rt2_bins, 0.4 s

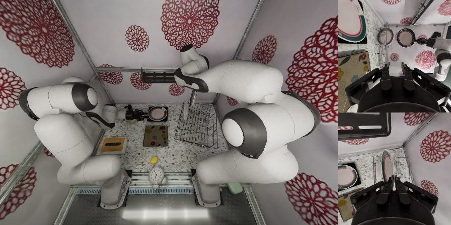R 522 -261 384, 15 -35 -92, -29 -91 30, 5. L 420 125 204, 0 -100 -5, 0 -5 100, 35. Camera -127 -51 896, 64 -1 -77, -1 -100 0

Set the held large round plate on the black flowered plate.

0 111 138 130 171 129 140 255 128 128 128 128 128 128 150
